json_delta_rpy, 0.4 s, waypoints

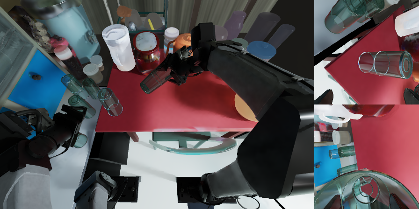R 415 -23 194, 35 70 -62, -13 -62 -77, 62. L 222 284 160, 75 3 -66, 59 -47 65, 91. Camera 55 -5 553, 50 1 -86, 1 -100 -1

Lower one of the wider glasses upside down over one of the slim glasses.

{"right": {"position": {"x": -56.9, "y": 14.9, "z": 41.5}, "rotation": {"roll": 27.9, "pitch": 21.0, "yaw": 5.3}, "grip": 0.23}, "left": {"position": {"x": 42.8, "y": -80.6, "z": 46.1}, "rotation": {"roll": -32.5, "pitch": -17.1, "yaw": -5.1}, "grip": 1.00}}
